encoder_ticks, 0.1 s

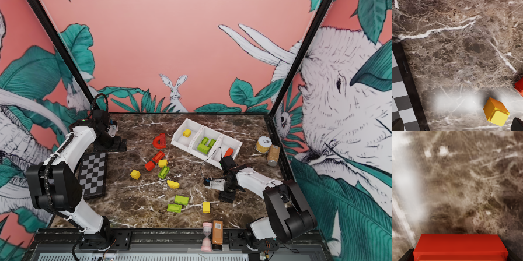R joints 21 82 36 -38 -8 -56, 196 -201 15, 3 17 -99, 97 -23 -1, 68. L joints 3 96 82 -63 0 2, 358 324 152, 22 1 -98, 3 -100 0, 91. Camera -118 -61 887, 63 -1 -77, 0 -100 1
2288,2986,2461,1610,1955,1414,68,2086,3145,2984,1336,2048,2069,91

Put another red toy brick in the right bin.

2299,2995,2461,1616,1967,1430,27,2086,3145,2984,1336,2048,2069,91
